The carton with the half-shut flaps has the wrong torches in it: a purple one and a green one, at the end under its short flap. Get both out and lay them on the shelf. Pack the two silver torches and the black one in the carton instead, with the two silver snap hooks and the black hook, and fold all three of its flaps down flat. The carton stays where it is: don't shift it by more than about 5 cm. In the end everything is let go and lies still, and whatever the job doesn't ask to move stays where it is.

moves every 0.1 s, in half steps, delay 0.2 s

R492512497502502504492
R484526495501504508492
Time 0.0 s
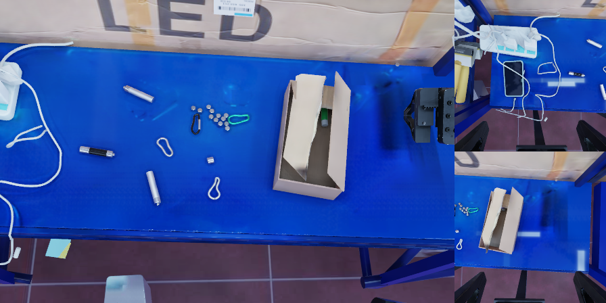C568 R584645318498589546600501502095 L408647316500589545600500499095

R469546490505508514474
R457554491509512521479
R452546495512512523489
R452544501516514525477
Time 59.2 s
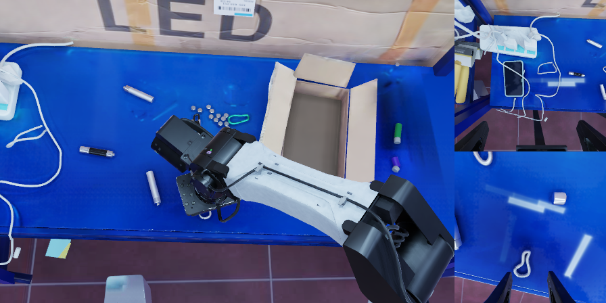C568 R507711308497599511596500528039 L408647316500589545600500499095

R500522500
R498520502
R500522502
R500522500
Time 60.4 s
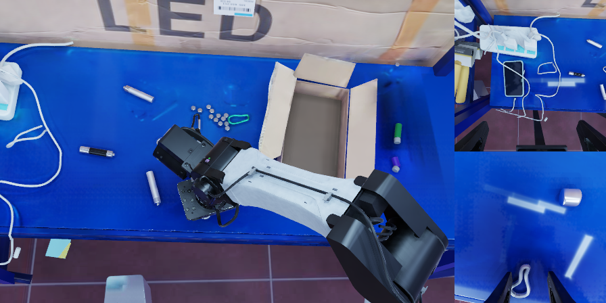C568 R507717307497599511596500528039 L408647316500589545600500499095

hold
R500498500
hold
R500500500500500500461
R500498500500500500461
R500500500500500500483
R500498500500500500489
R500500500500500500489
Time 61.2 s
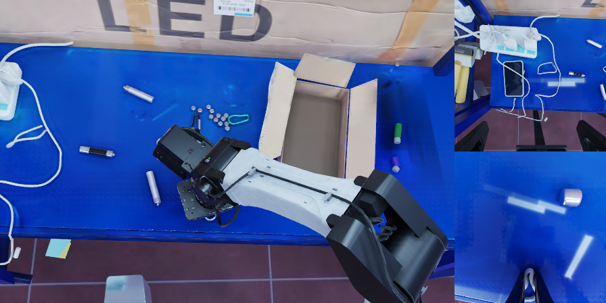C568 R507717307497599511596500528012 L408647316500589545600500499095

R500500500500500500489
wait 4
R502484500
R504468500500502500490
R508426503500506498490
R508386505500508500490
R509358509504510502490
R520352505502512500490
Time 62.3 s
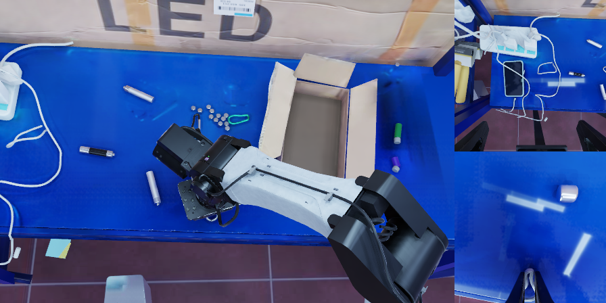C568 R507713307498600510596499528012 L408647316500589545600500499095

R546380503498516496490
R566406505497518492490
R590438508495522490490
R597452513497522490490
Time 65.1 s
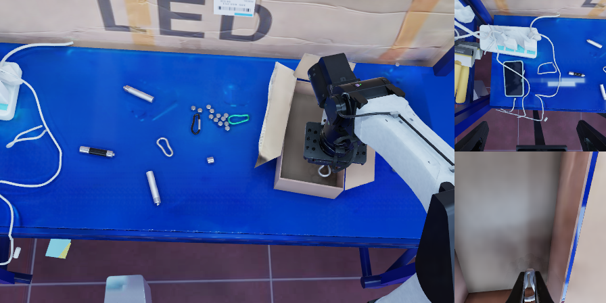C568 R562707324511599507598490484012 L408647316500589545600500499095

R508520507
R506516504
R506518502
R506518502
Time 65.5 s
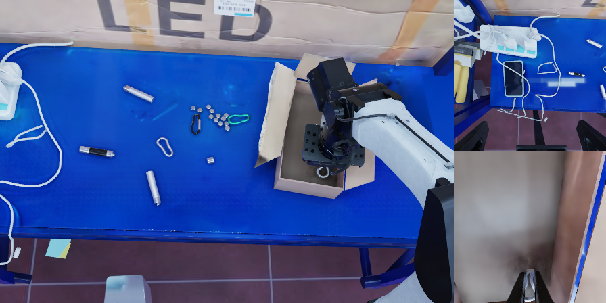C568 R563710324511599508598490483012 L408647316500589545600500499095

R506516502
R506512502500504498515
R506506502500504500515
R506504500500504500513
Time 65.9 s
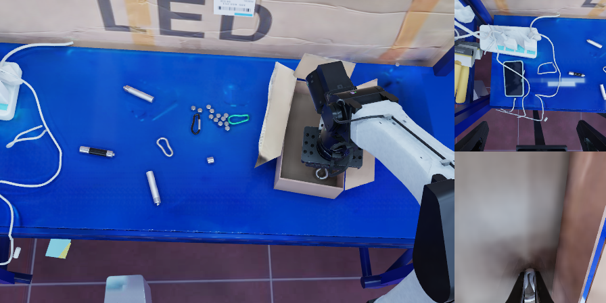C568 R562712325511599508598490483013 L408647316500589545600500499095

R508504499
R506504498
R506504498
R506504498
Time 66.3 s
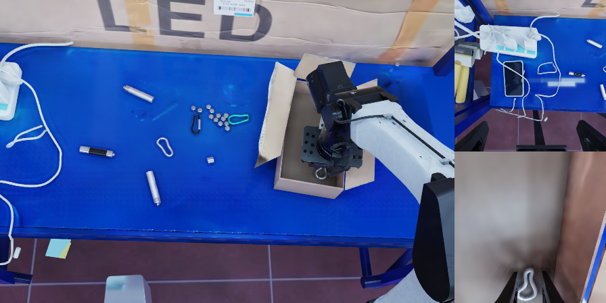C568 R563712325511599508598491483026 L408647316500589545600500499095

R506504498
R506504498
R506504498
R506504498
R504504498
R504504498
R504504498
R502488498498500498500
R500474498
R494438500498494500500
R488402505500490500500
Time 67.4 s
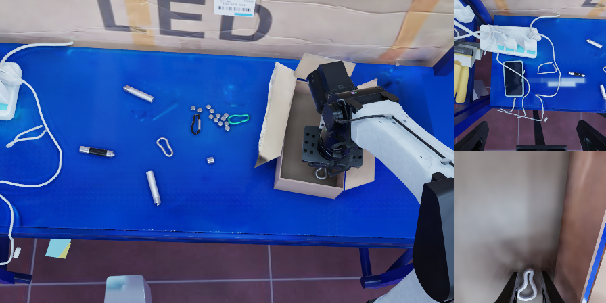C568 R563712325511599508598491483026 L408647316500589545600500499095

R471382508504486502500
R456378501502482502500
R439400490500476502500
R423424486496470502500
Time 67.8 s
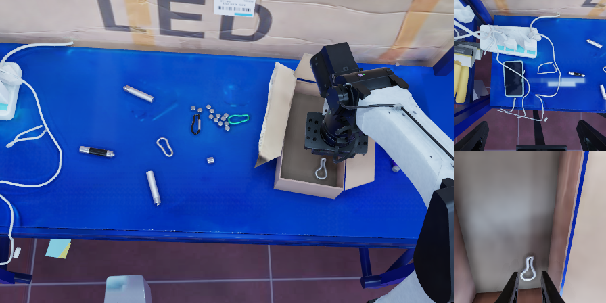C568 R560699329510599511599492486026 L408647316500589545600500499095

R439450482494474502500
R435468487494474504506
R426482493494474504506
R412486498494472504500
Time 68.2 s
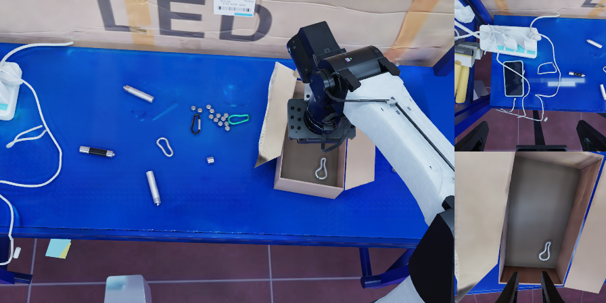C568 R550689329508599513600492499028 L408647316500589545600500499095

R400488499496470506500
R398490501497470508500
R402492501497472508500
R404500501497472508505
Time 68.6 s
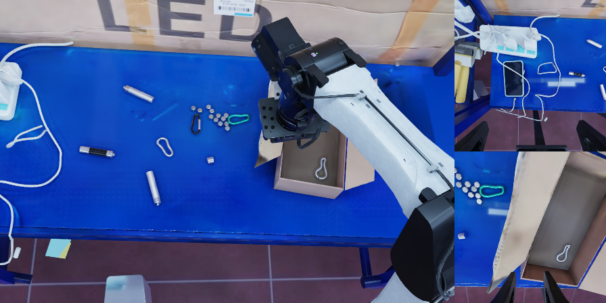C568 R537689330505599512599493513031 L408647316500589545600500499095

R402504503498470506505
R402508501498470506500
R400510503497470508500
R400512503497470508500
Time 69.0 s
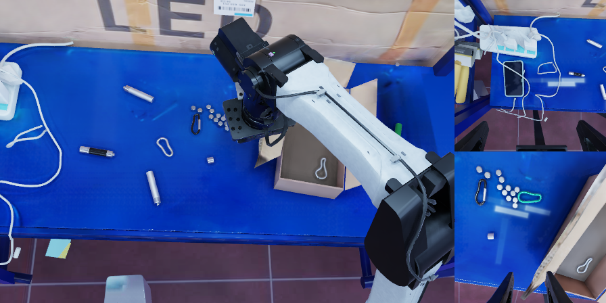C568 R523692332502599512596494527036 L408647316500589545600500499095

R402512503497470508500
R400514501497470508505
R402516499497468508505
R408516497497470508500
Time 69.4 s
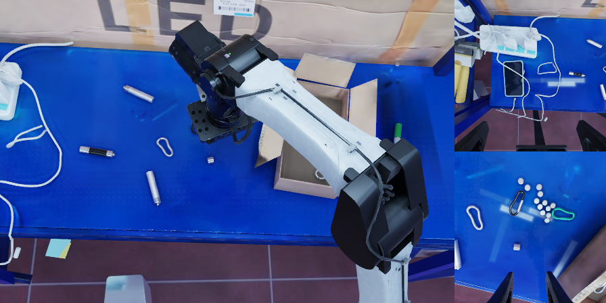C568 R509696334499599512592496540038 L408647316500589545600500499095

R418522496498472506500
R430524495498474506500
R442522492498478506500
R452520495498484506500
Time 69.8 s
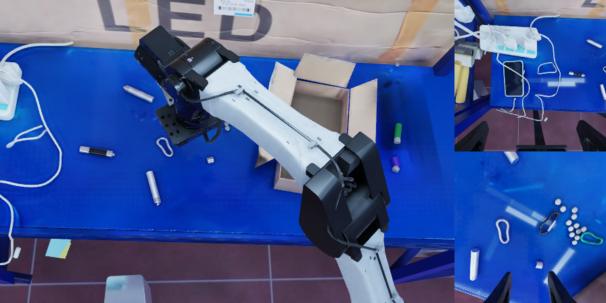C568 R497701336497599511586497551040 L408647316500589545600500499095

R456516497499488508500
R458514499499490508500
R462514497499490508500
R464512497499490508500
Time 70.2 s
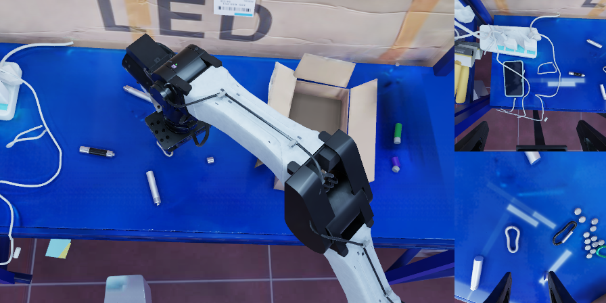C568 R494705335496599510583497555040 L408647316500589545600500499095

R466510496501490508500
R466510496501492508500
R468514494500492506500
R475516490498492504500
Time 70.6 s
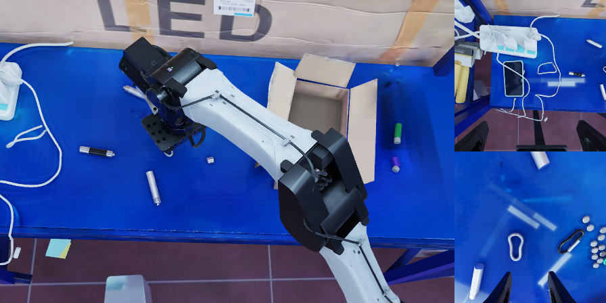C568 R492707337495599511582498557040 L408647316500589545600500499095

R479516488496494504500
R481508489498494504500
R481504489498494504500
R483504487496494504500
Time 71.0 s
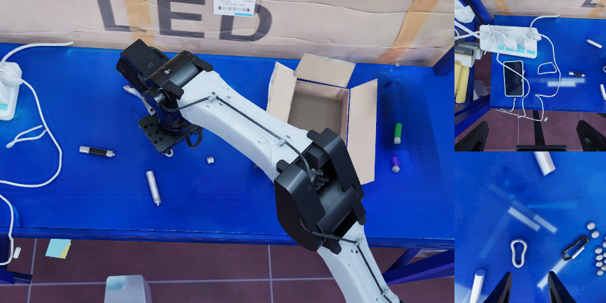C568 R490709337494599511582498557040 L408647316500589545600500499095

R483504487496494504500
R483504487496494504500
R483504487496494502500
R483504487498496502500
R483502487498496502500
R483502487498496504500
R485502487498496504500
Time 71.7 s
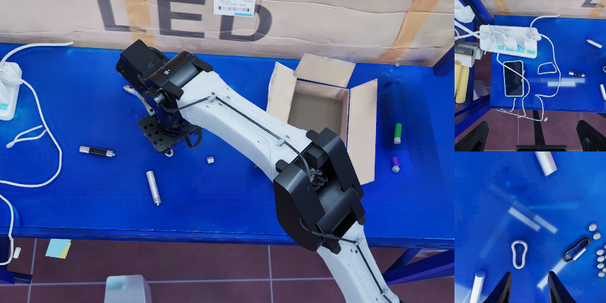C568 R490709337494599511582498558040 L408647316500589545600500499095

R485502489498496504500
R485500489
R485496491498496504500
R485496489
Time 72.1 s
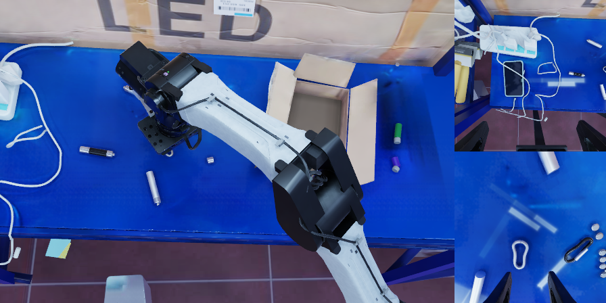C568 R490710336494599511582498558040 L408647316500589545600500499095

R485496489
R485496489
R485496491
R485496489
R485496491
R487496491
R487496491
R486496493
R486496493
R486496493
R487502491
R487508489
R487510491
R491518491
R493520491
R495522492
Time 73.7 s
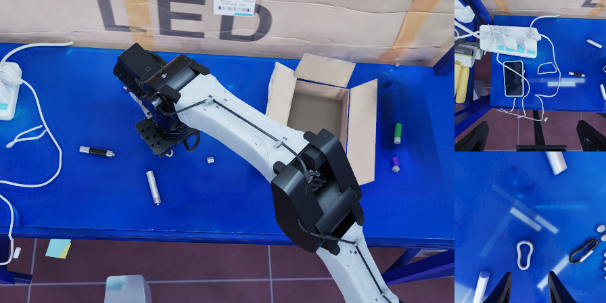C568 R489710336493599511581499559040 L408647316500589545600500499095

R492520493
R490520493
R490520493
R492522493
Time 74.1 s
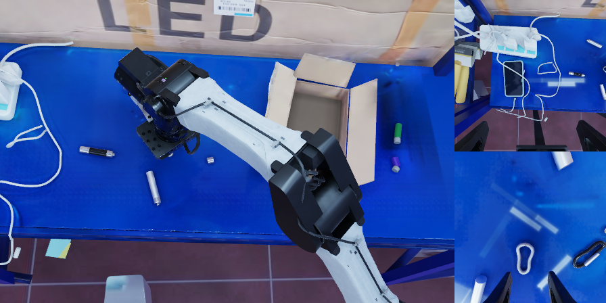C568 R489713335493599510581499559040 L408647316500589545600500499095

R492522493
R494524494
R494524494
R492524495
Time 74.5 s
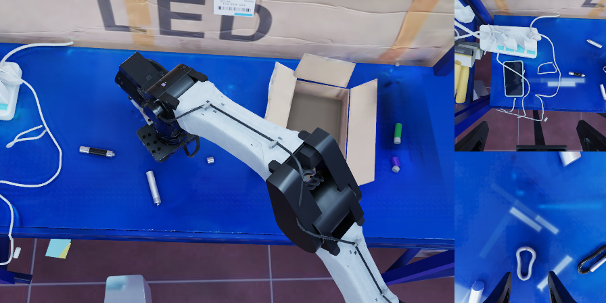C568 R489715335493599510581499559040 L408647316500589545600500499095

R494524494
R494526494
R494526494
R500500500500500500500
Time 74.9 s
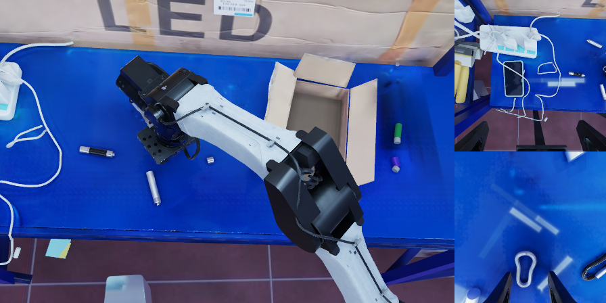C568 R489717335493599511581499559040 L408647316500589545600500499095

hold
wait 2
R498500498500500500460
R498500498500500500460
R498502500500500500482
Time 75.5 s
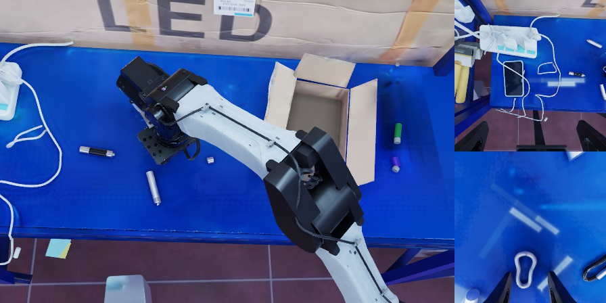C568 R489717335493599511581499559019 L408647316500589545600500499095

R500500500500500500485
R498502498500500500485
R498500498500500500485
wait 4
R500486498
R504470498500504500490
R512430499500508500490
R520392499500512502490
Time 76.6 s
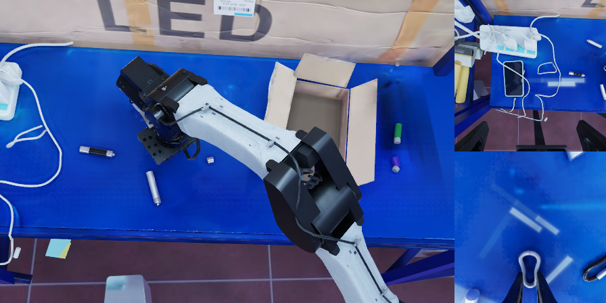C568 R489717335493599510581499559016 L408647316500589545600500499095

R540370499502520504490
R559362494502526504490
R583380492502530502490
R595404491502534502490
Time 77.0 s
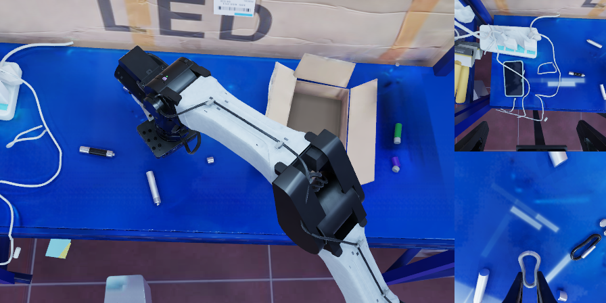C568 R492706334494599510584500555016 L408647316500589545600500499095

R595432487500534500490
R595450487500532500490
R593456489500532500490
R595456491502532500490
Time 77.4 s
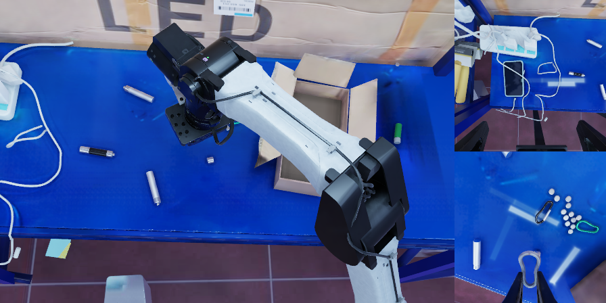C568 R506695332495599510591500541016 L408647316500589545600500499095

R569458495504524502490
R571460495506524502490
R577464491504526500490
R591464490504530500490
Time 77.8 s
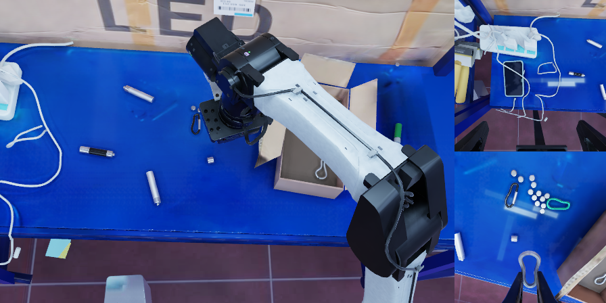C568 R517691331496599510595501530016 L408647316500589545600500499095

R570464497506524500490
R573470493506524500490
R579478490504524500490
R593484487504528500490
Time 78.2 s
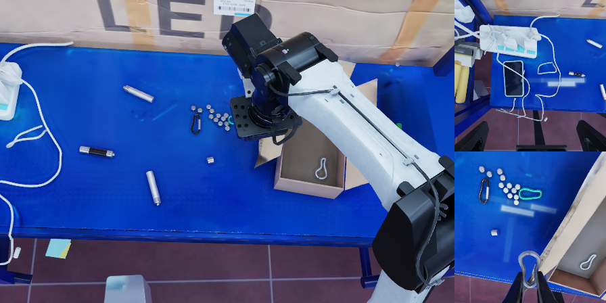C568 R529688330497599511598501518016 L408647316500589545600500499095

R572480497506524500490
R566488499508524501490
R568498497508524501490
R567504493506524500490
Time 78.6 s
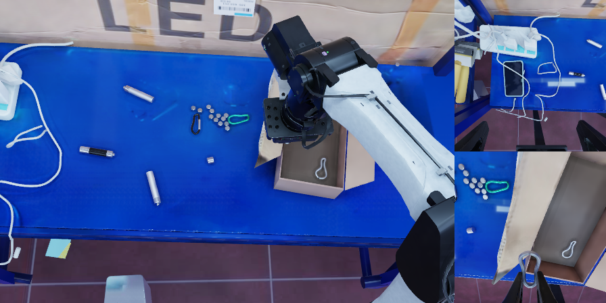C568 R541688328499600510600500505016 L408647316500589545600500499095

R566512499508524501490
R554522506510522501490
R542542503510520501490
R534550506510518501490
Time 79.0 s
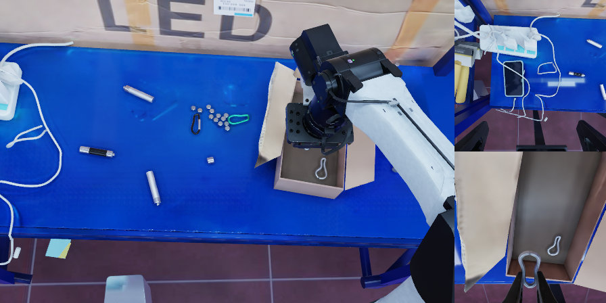C568 R551693326501600508600500495016 L408647316500589545600500499095

R521552512512516501490
R515542519514514501490
R511532521514512501490
R511528521512510501490
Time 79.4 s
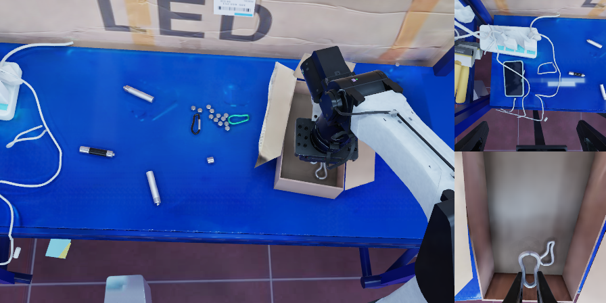C568 R555704323501600507599500488016 L408647316500589545600500499095

R511528517510510501490
R511526513508510499490
R509522509506510498490
R509520509504508498490
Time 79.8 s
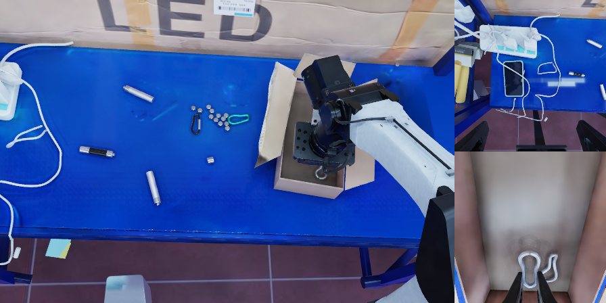C568 R555708325500599510599501485016 L408647316500589545600500499095

R509518509504506498490
R510516507502506498490
R510516505502506498490
R510516505502506498490
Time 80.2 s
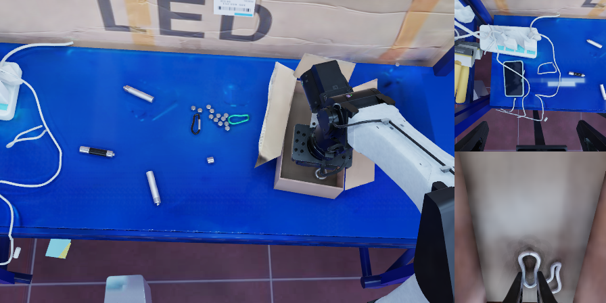C568 R555711325500599511599502484016 L408647316500589545600500499095

R510514503
R510510503502504498515
R510510503502504498515
R510510503502504498513
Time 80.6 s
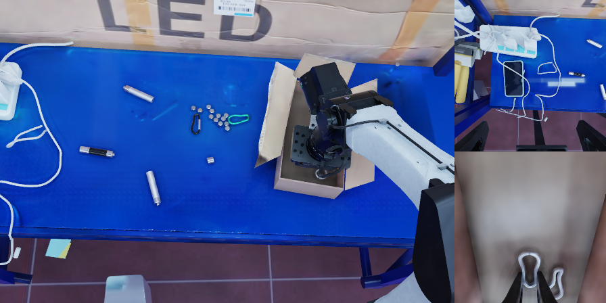C568 R555712326500599512599502484017 L408647316500589545600500499095

R506508502
R506508502
R506508502
R506508502
R504508502
R506508502
R506508502
R504508502
R504508502
R506508502
R506508502
R504492504
R502478504
R496440506
R491402509
R479382515504500500500
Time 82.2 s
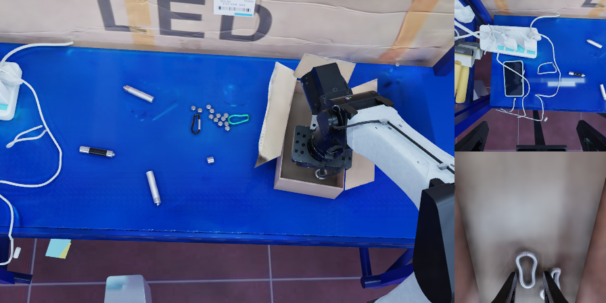C568 R556711326501599511599501484030 L408647316500589545600500499095

R469380510
R454404503498498498500
R444426502494498496500
R460460495492502495500
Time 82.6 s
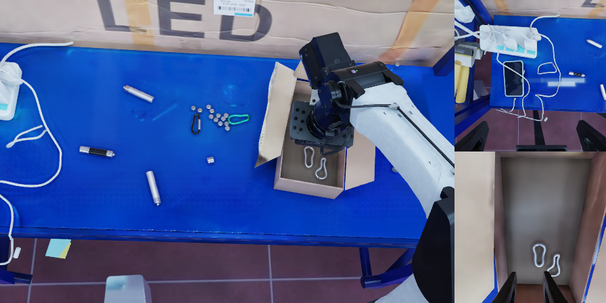C568 R550694331499599516599503486030 L408647316500589545600500499095

R456486501490502493500
R452494505492504493500
R436488520496502496500
R426490527
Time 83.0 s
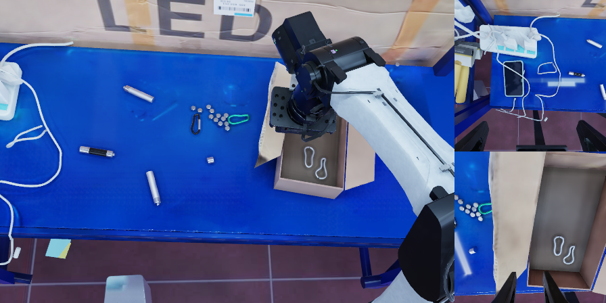C568 R540690333499599512599502488030 L408647316500589545600500499095

R426494527500502496500
R428500527500502496500
R457500515498504494500
R459504515498504494500
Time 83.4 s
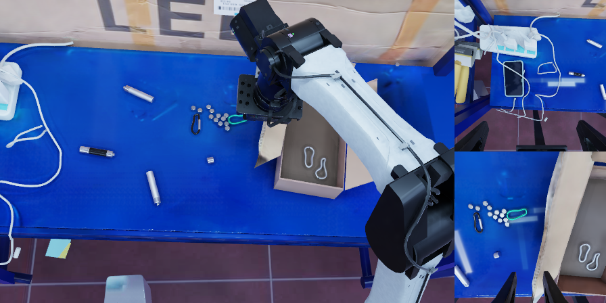C568 R525690339498599513600503491030 L408647316500589545600500499095

R453506519500502494500
R436510528
R430526525500500496505
R434536521498498496505
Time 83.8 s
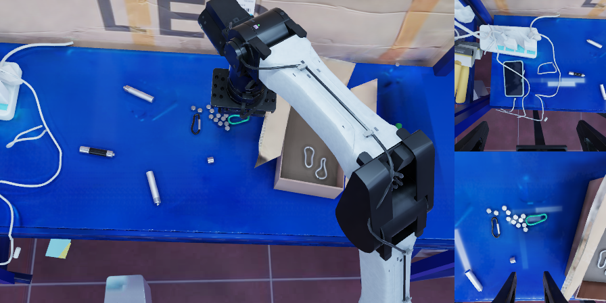C568 R516692343498599513600503493030 L408647316500589545600500499095

R463530511
R477532510
R483530509
R483522509
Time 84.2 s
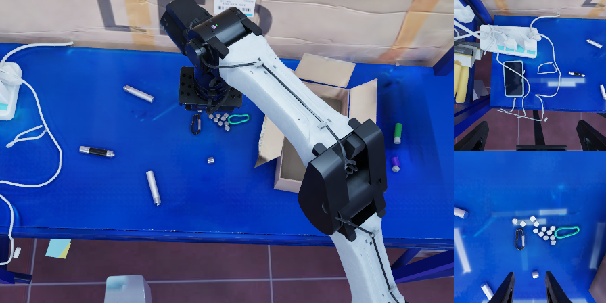C568 R506699346499599512600502495035 L408647316500589545600500499095

R485526509
R487526507
R489524511506502498500
R491524511
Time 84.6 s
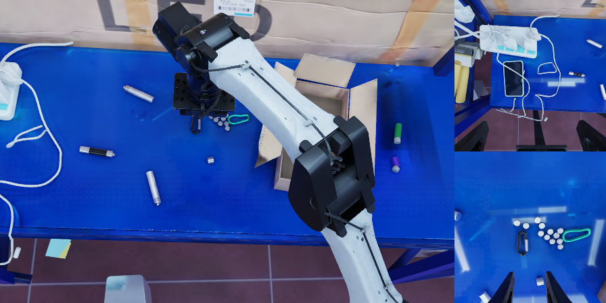C568 R504703345500599510600501495035 L408647316500589545600500499095

R493526508
R497526508
R500528506
R500528506
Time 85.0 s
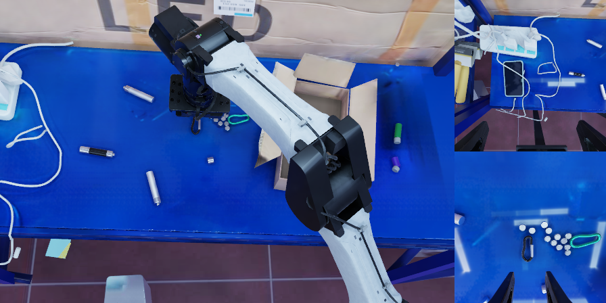C568 R502706346498599512600502495035 L408647316500589545600500499095

R500526504
R502520504
R504514502
R504510502
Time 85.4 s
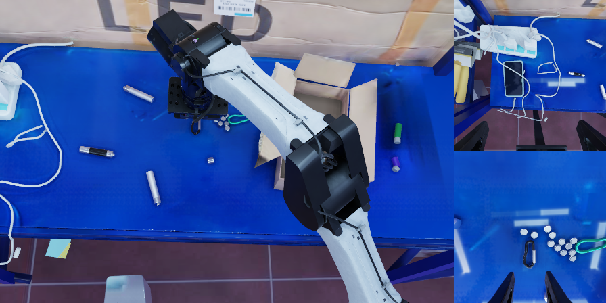C568 R502708347498599512600502495035 L408647316500589545600500499095

R504510502
R506510502
R506510502
R506510502
R506510500
R506510500
R506510500
R506508502
R506508502
R504508500
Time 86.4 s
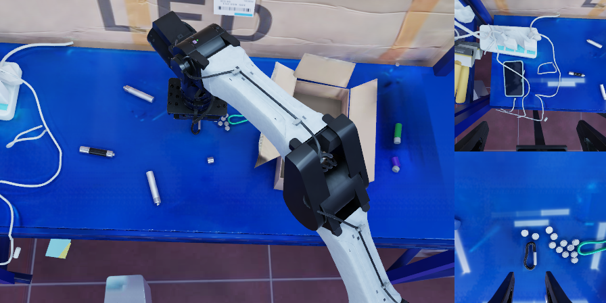C568 R502709347499599512600502495035 L408647316500589545600500499095

R504508500
R504508500
R504506500
R504506500
R504506500
R504506500
R504506500
R504506500
R504506500
R502504500
R502504500
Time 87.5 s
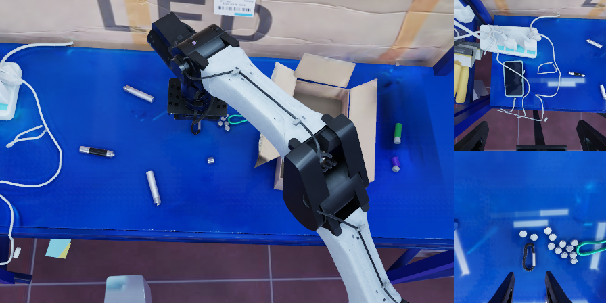C568 R502709347500599512600501495035 L408647316500589545600500499095

hold
R502510500
R502516500
R502516500
R500516500
R500518502
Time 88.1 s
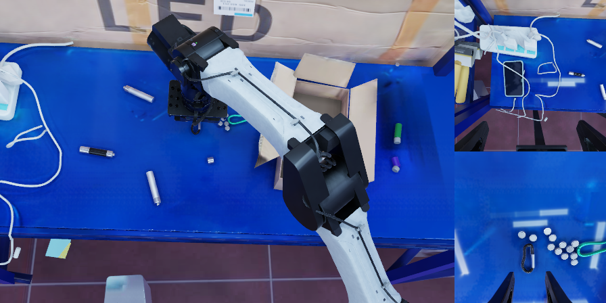C568 R502711347500599512600501495035 L408647316500589545600500499095

R500518500
R500518502
R500518504
R500516502
